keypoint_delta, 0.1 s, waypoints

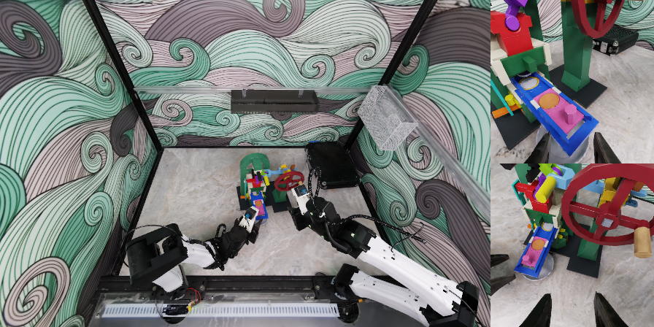R 186 680 361, -33 58 74, 90 -4 44, 41. L 48 778 362, 56 27 79, 82 0 -58, 40. Camera 887, 0 76 64, 100 0 0

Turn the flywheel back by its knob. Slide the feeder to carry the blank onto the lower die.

R527515509498436542514464522 L501499501502498500494498504
